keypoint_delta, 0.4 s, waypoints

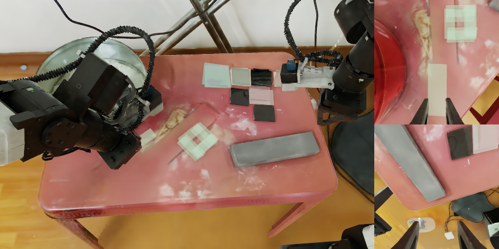R 295 448 288, 0 100 -2, 33 2 94, 51. L -93 486 225, 32 91 26, 67 -2 -74, 22. Camera 582, 3 87 49, 100 -3 0

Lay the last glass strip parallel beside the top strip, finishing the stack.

R503487496494500500504498506 L564519529499496517504495507
